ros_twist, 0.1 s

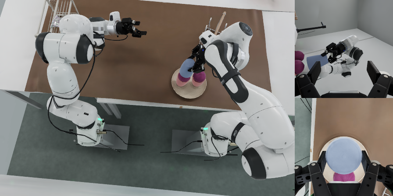R 285 -168 261, -2 44 -90, 100 5 0, 65. L 474 95 283, -24 -89 38, -3 40 92, 87. Camera -217 21 1193, 31 2 -95, 8 -100 1

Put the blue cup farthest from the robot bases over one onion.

right_twist: {linear: {x: 0.000, y: -0.001, z: -0.037}, angular: {x: 0.00, y: 0.00, z: 0.00}}
right_gripper: {position: 0.025}
left_twist: {linear: {x: 0.000, y: 0.000, z: 0.000}, angular: {x: 0.00, y: 0.00, z: 0.00}}
left_gripper: {position: 0.088}
